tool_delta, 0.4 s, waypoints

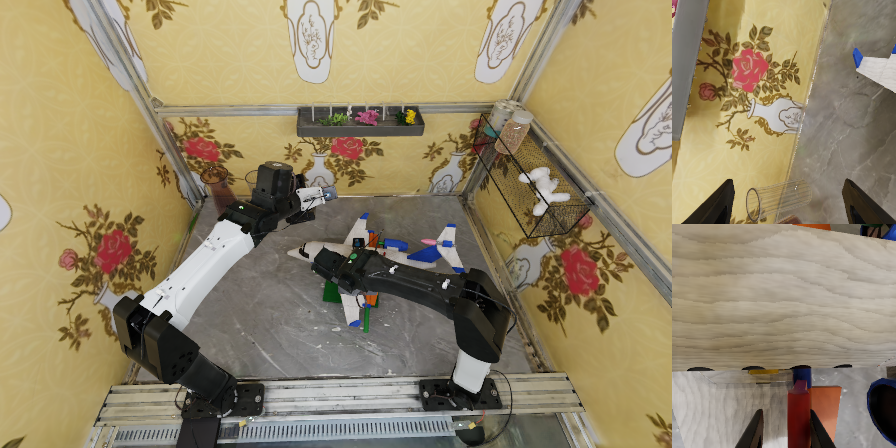R 74 718 382, 22 85 47, 97 -18 -13, 29. L -77 513 531, 36 49 79, 24 77 -59, 72. Camera 849, 0 77 64, 100 0 0

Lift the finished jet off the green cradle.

R498511468497499499501 L534540497452502496518
